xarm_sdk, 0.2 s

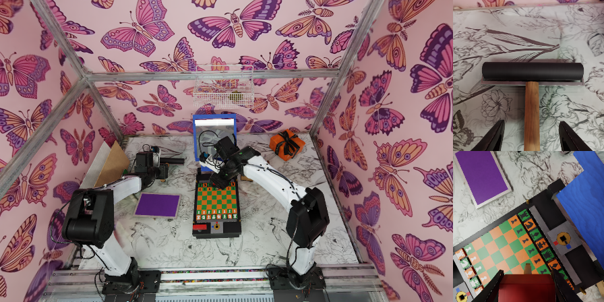R 324 -10 179, 16 44 -88, 86 -50 -9, 47. L 462 269 73, 70 -5 -71, -7 -100 0, 57. Camera -93 -46 888, 63 -1 -78, -2 -100 -1
right.set_servo_cartesian([323.9, -9.7, 178.6, -174.2, -27.3, 57.4])
right.set_gripper_position(437)
left.set_servo_cartesian([461.6, 268.7, 72.6, 179.9, -44.9, -3.7])
left.set_gripper_position(526)

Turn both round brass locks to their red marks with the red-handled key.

right.set_servo_cartesian([345.6, -7.5, 188.8, -177.8, -29.7, 77.4])
right.set_gripper_position(336)
left.set_servo_cartesian([461.6, 268.8, 72.6, 179.9, -44.8, -3.8])
left.set_gripper_position(524)
